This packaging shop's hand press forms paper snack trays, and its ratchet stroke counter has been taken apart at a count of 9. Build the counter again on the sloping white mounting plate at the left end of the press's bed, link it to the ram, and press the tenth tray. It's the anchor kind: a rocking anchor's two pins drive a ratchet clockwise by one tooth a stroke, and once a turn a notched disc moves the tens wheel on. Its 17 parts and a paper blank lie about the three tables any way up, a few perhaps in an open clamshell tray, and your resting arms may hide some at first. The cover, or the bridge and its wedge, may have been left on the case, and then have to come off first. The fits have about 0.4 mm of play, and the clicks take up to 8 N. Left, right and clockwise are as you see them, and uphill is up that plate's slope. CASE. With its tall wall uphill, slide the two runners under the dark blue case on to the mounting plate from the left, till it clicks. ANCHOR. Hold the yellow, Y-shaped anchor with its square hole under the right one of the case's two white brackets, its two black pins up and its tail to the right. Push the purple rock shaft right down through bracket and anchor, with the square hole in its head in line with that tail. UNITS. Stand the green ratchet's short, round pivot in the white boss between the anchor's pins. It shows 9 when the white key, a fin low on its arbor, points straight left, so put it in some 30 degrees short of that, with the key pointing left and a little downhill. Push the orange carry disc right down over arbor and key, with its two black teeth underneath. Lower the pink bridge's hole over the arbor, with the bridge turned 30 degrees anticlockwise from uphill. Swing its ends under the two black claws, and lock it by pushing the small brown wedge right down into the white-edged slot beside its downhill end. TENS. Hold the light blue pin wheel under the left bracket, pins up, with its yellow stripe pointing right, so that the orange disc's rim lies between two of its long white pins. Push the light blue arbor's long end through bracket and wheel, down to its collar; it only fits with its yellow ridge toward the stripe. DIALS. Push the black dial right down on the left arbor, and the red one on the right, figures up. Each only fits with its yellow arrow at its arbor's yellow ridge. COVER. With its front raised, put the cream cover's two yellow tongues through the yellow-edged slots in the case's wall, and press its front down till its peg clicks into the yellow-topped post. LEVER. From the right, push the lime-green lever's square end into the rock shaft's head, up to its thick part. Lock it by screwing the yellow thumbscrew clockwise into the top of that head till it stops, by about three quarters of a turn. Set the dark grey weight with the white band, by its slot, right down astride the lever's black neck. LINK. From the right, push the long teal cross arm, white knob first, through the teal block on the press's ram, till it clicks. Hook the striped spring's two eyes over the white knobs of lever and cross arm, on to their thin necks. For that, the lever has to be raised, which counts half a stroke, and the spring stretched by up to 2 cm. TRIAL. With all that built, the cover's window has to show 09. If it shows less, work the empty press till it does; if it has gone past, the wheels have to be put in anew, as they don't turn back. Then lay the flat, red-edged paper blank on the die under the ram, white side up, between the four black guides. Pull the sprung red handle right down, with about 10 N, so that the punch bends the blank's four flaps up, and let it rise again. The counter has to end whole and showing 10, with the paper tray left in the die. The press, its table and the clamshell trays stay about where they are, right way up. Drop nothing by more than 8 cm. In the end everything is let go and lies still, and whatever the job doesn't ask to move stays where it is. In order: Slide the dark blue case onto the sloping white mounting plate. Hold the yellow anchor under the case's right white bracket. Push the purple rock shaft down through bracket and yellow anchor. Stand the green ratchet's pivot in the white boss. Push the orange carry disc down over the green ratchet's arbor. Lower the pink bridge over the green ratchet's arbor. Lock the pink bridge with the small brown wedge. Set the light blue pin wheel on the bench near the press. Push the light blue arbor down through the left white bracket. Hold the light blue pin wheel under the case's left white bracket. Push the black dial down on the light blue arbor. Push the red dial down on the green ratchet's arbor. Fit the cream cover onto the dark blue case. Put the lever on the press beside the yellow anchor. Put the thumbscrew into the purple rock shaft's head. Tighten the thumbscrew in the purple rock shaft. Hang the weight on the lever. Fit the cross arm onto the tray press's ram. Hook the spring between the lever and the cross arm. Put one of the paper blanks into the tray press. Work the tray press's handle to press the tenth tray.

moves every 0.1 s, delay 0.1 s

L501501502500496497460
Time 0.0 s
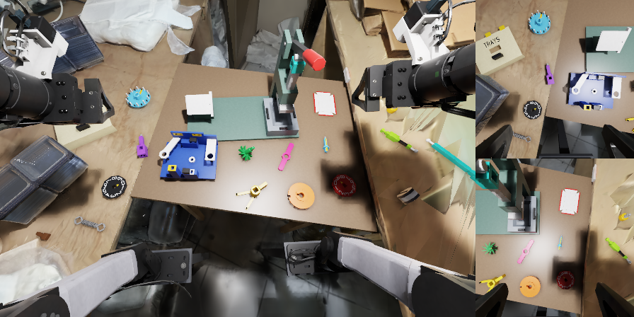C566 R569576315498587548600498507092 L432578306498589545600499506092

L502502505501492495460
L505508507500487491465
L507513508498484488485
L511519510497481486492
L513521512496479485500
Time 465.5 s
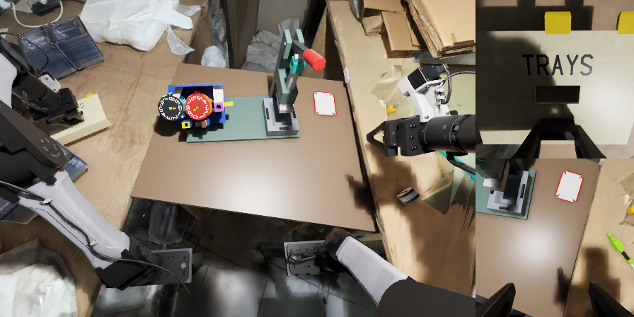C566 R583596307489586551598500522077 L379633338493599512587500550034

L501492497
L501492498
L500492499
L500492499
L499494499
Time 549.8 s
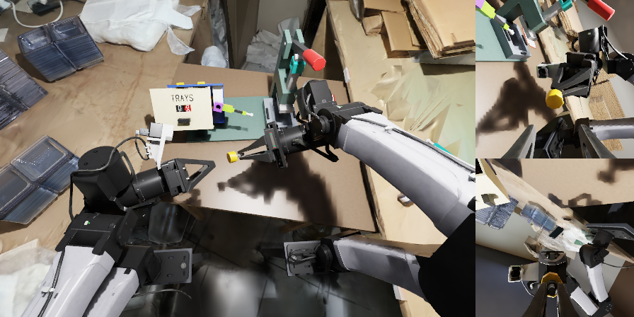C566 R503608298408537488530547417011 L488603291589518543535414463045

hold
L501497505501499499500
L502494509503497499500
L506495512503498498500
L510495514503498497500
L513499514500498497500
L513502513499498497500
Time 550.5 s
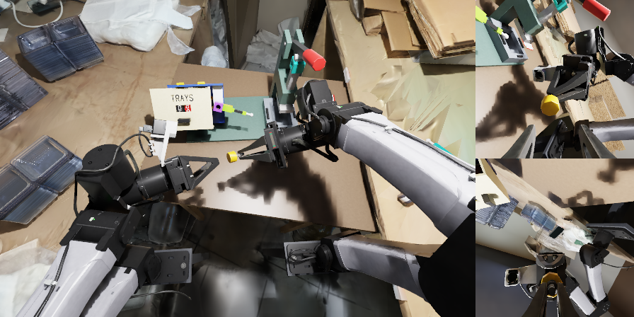C566 R503608298408537488529547417011 L491602292589517542534415461045

L512503512499498498500
L510503511500498498500
L510502510500498498500
L509501509500498498500
L506500507500497498500
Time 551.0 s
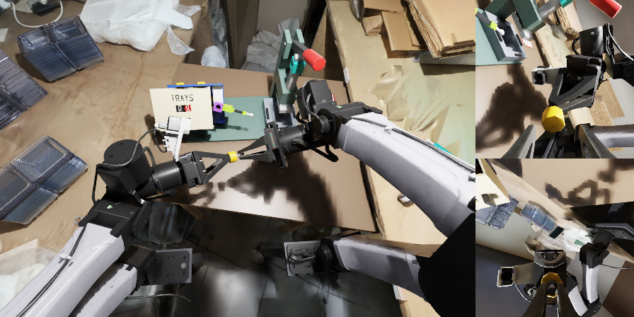C566 R503608298408537488529547417011 L497604295590517540534414462045

L505500507500497498500
L505501507
L504502506
L504503505499499499500
L504503504
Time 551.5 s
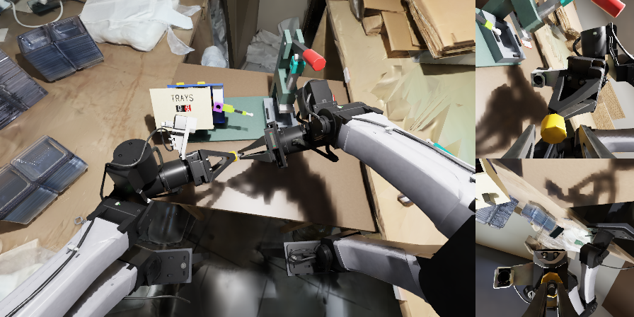C566 R503608298408537488529547417011 L499604296590517541534414462045

L504504503498500499500
L504504501498500499500
L502502501
L501501502
L500501503
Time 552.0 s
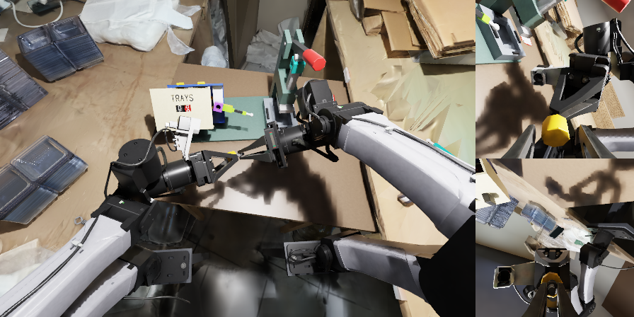C566 R503608298408537488529547417011 L500606296590518539533413463045

L500501503
L500501503
L500501503
L500501502499499499460
L500501501499499499460
L500501500499500500476
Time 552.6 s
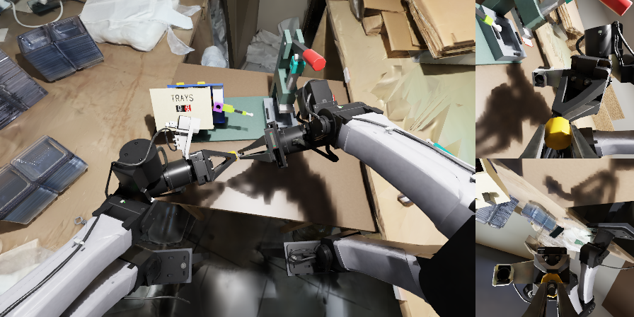C566 R503608298408536488529548417011 L500606297590518540533413464025

L500500500500500500476
L500500500500500500476
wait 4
R500500500500500500517
R500500500500500500517
R500500500500500500514
hold
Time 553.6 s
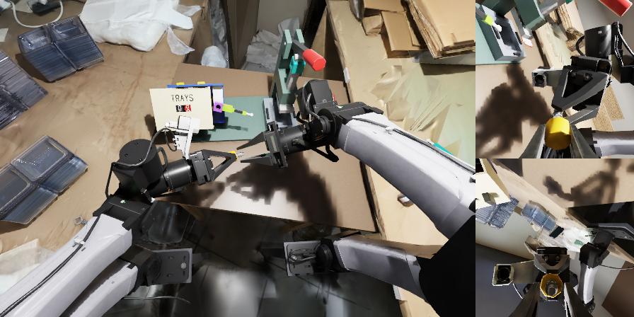C566 R503608298408537488529548417027 L500606297590518540533413464025

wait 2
R502500497499499500500
R504499493498498500500
R509497492498497500500
R513495492497497500500
R516491496498498501500
R517488501497500501500
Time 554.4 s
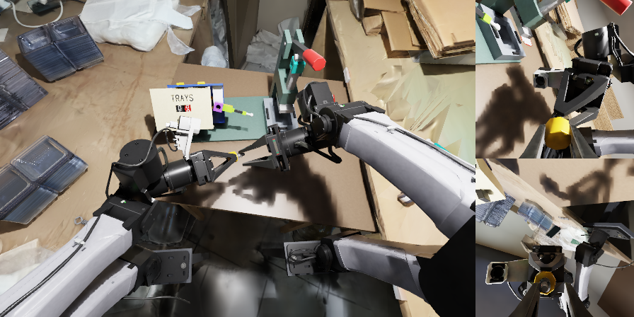C566 R505608296408537486532549419027 L501606296590518540533413464025

R515490503497500501500
R512493503496500501500
R511495501496500500500 L498504505495496501490
R512496500496499500500 L496508509490493501490
R516495501499499499500 L496510516484489502490
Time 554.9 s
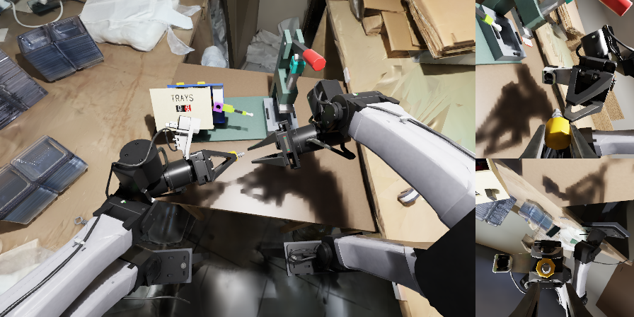C566 R509605297408538487532550419027 L500606297589518541534413465025

R519494503502498498500 L496511520479486502490
R523495506507498497500 L497507525477483502490
R526497509512497495500 L497503527476481502490
R527502512516497492500 L497503527476480502490
R527504514519497490500 L496505526475479502490
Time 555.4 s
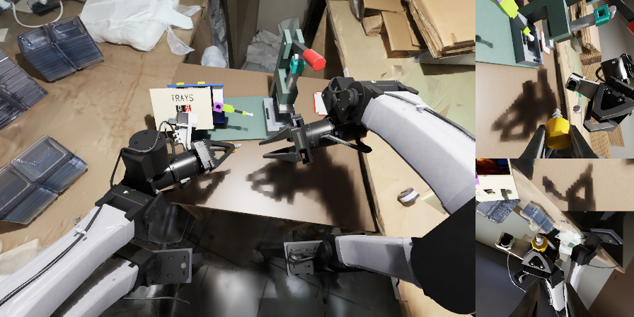C566 R516603300409541491533559427027 L499609305581529551539409490025

R527505513521497489500 L494507524476479502490
R528504512522496488500 L493508522476478502490
R528502511523496487500 L492507521477477503490
R529498510525495486500 L492506519478477503490
R530496510525495486500 L490505518479476504490
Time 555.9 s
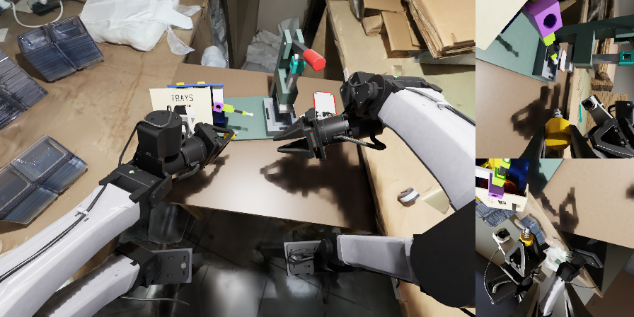C566 R525606305414551501542572445027 L498610314566544560540411522025

R531496510525495485500 L488505516480475504490
R532496510524495484500 L486505514481474505490
R532497509523494483500 L484505513482474505490
R533496509523494482500 L483504511483473506490
R534495509523493481500 L481503509484472506490
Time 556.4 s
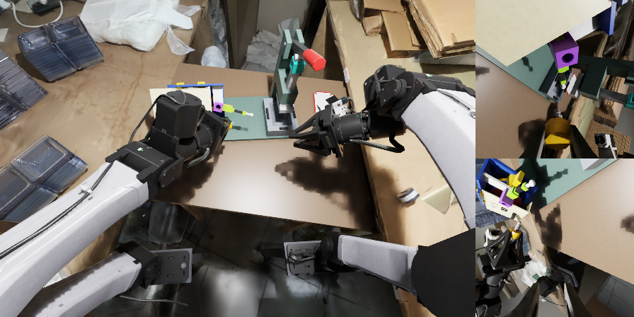C566 R535606308423562514556577468027 L496610321547558566533419548025

R536495508522493480500 L480501507486472507490
R537494508522493479500 L478500505487471508490
R538494507521493479500 L477498504489470509490
R538493506520493478500 L476496502490470509490
R539492506519492477500 L477493501493471509490
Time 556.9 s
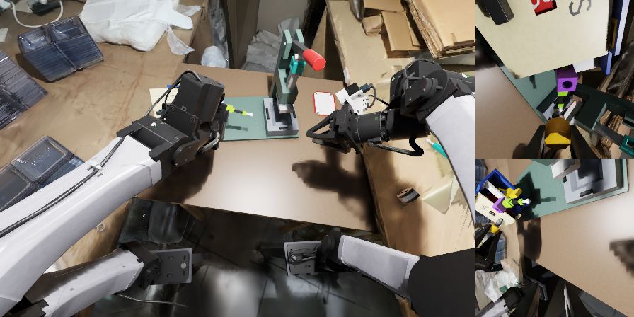C566 R547605310435572526572569490027 L492608326522568570520427565025

R539491505519492476500 L477490501495473510490
R539490503517492476500 L482491501496478509490
R539490502516493476500 L486491502498483507490
R538489501514493476500 L491495504499489505490
R538489500513494476500 L496498506500493504490
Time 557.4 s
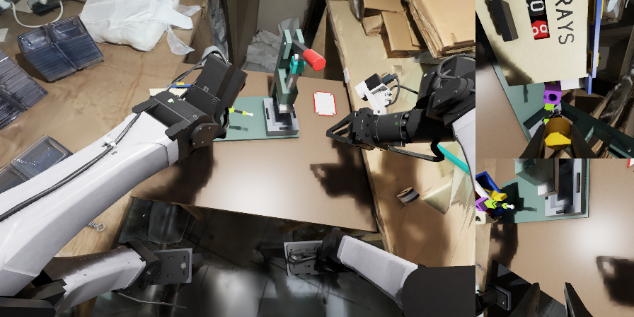C566 R559603310450579536586550508027 L490603330501569572507428569025

R536489500511494477500 L498502506499497503490
R536488499510495478500 L500504505498499502490
R534488500509495479500 L499502504
R533487499509495480500 L498501505
R530487499508496481500 L498500504499499501490
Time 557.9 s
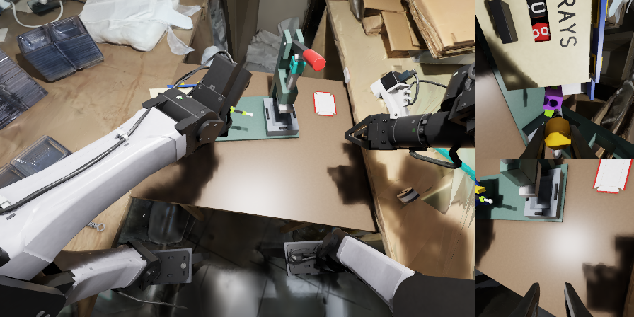C566 R569602309465583543594530518027 L490605331498570571507429570025

R529487499507496482500 L496502502498498502490
R527487499506497483500 L496502501498498502490
R526487499505498484500 L496500501498498502490
R522488500504499487500 L496499501
R520488501504499488500 L496499501
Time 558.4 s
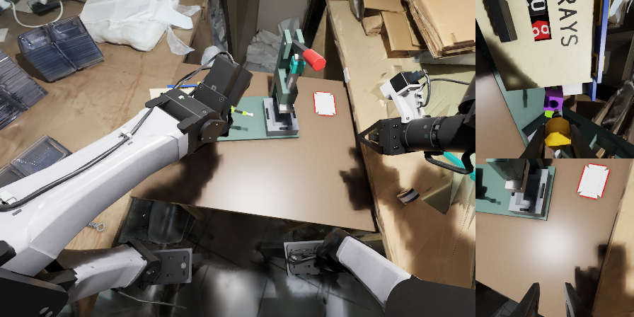C566 R575600307476585546596515523027 L490606332498570571507429570025

R520488501504499488500 L495498501
R518489500504500489500 L495498501
R518488500504500490500 L495498500
R519488500504500490500 L495500498
R518489501503501491500 L495502497498499502490
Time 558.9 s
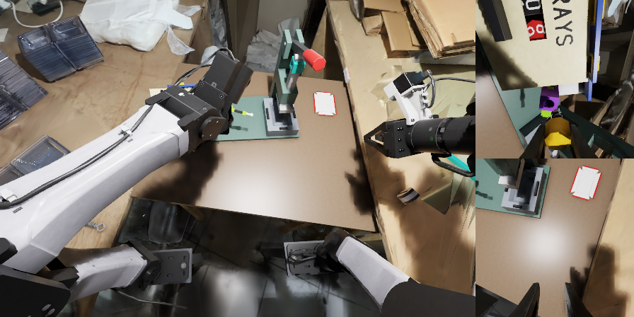C566 R578599306480586547596508526027 L490605333498570571507429570025

R517489501503501491500 L495503497
R514488501503501493500 L497502499
R512488501503502494500 L498501499
R512488502503502494500
R511489502502502495500
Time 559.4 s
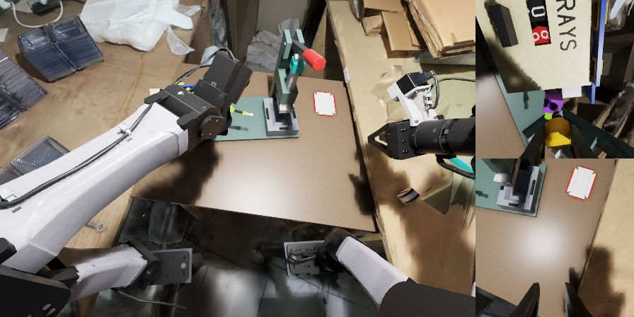C566 R580599306483586548596505526027 L489606332496571570507430571025

R511490502502502495500
R511491502502502495500
R510491502502502495500
R509493501502501496500
R506495501501501497500
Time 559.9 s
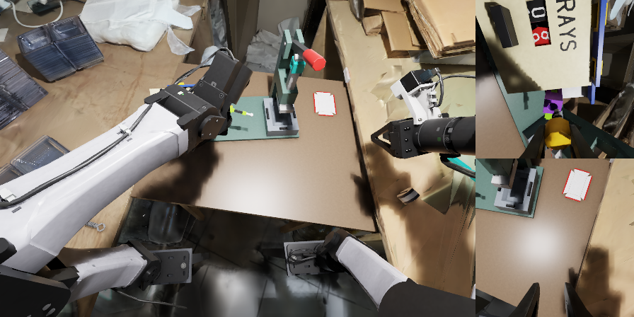C566 R581597306485586549597502525027 L489606332496571570507430571024

R504498501
hold
hold
hold
hold
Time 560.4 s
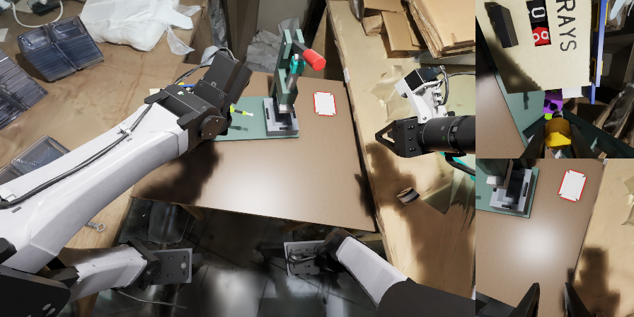C566 R582596306488586550597500524027 L489606332496571570507430571024

L501501500
L501502500
L501503500
L501504500499500501490
L501505501
L501507501
L501507501
L502507502498500501490
L501507502
L501507503
L501503502
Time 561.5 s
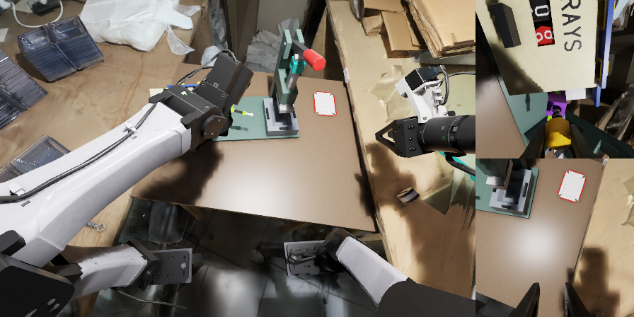C566 R582596306488586550597500524027 L489608332495572569508431572024

L501502502
L501501502
L501502502
L501501502
L501500502
L501499502
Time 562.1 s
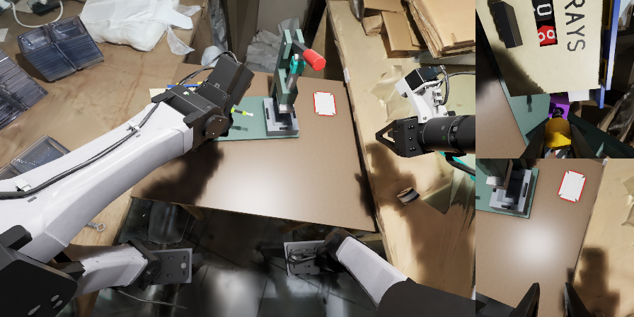C566 R582596306488586550597500524027 L489609332495573568508432573024

L501498501
L502498501
L502498501
L502498501
L502498501
L502498501
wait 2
